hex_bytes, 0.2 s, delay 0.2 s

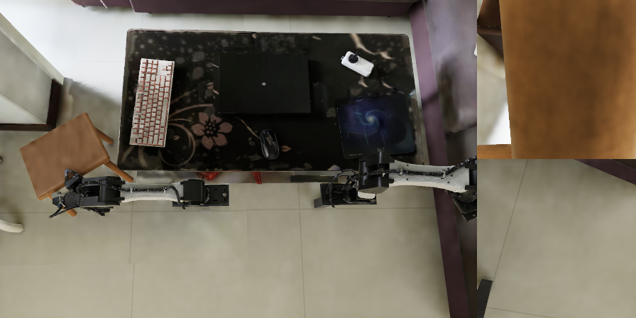R 723 1033 108, 39 91 -13, 32 -27 -91, 93. L -630 1426 250, -66 26 71, -15 -97 21, 25. Camera 1299, 4 98 22, 100 -4 0

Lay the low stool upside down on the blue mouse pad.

80080080080080080000E8018288098387F87CEFFF
